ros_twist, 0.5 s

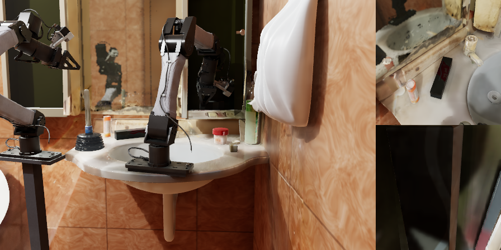R 425 -268 153, 29 21 -93, -87 -33 -35, 20. L 166 157 303, 77 -48 -43, -53 -85 -1, 59. Camera -885 -560 331, 95 26 -20, 26 -96 0

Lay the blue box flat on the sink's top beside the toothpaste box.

right_twist: {linear: {x: -0.236, y: 0.069, z: 0.028}, angular: {x: -0.11, y: 0.17, z: 0.14}}
right_gripper: {position: 0.009}
left_twist: {linear: {x: 0.000, y: 0.000, z: 0.000}, angular: {x: 0.00, y: 0.00, z: 0.00}}
left_gripper: {position: 0.060}
